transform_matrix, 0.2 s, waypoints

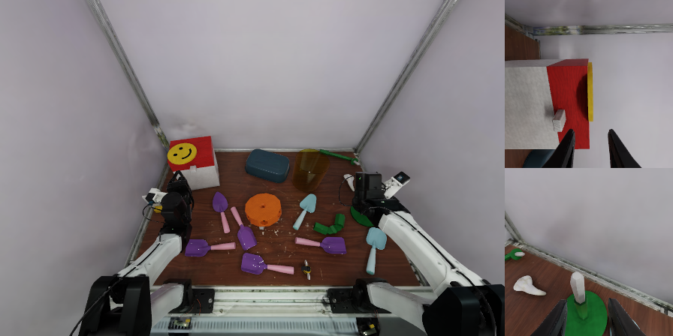R 304 -433 217, 40 -82 -40, -90 -44 0, 37. L 381 352 236, 96 29 0, 0 -1 100, 36. Camera -49 63 800, 64 1 -77, 0 -100 -1
right matrix: 0.180 -0.899 0.399 0.304 -0.363 -0.438 -0.822 -0.433 0.914 0.003 -0.405 0.217; gripper: 0.037
left matrix: -0.288 0.002 0.958 0.381 0.957 -0.008 0.288 0.352 0.008 1.000 0.000 0.236; gripper: 0.036

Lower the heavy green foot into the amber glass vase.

right matrix: 0.191 -0.888 0.418 0.323 -0.366 -0.460 -0.809 -0.447 0.911 0.002 -0.413 0.204; gripper: 0.038
left matrix: -0.283 0.006 0.959 0.381 0.959 -0.007 0.283 0.352 0.009 1.000 -0.003 0.237
